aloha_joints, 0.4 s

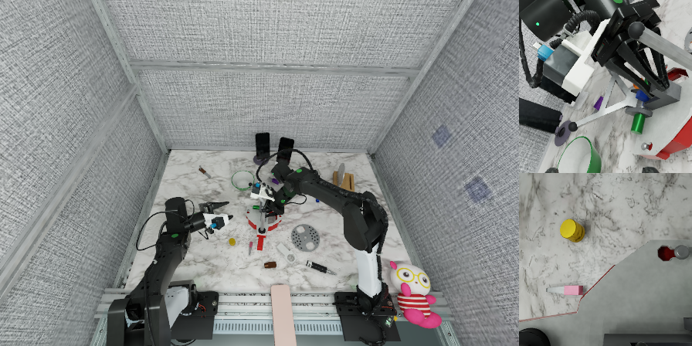R joints 36 122 98 -54 -40 -36, 300 45 104, -24 60 -76, 92 -11 -38, 16. L joints 5 60 24 9 61 69, 270 180 187, 50 -84 -22, -69 -23 -68, 48. Camera -100 82 882, 62 -2 -79, 0 -100 2
[0.094, 1.049, 0.415, 0.151, 1.072, 1.204, 0.48, 0.634, 2.123, 1.705, -0.948, -0.689, -0.625, 0.16]

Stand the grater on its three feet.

[0.001, 0.863, 0.364, 0.189, 0.947, 1.215, 0.48, 0.592, 2.136, 1.808, -1.012, -0.826, -0.425, 0.00]
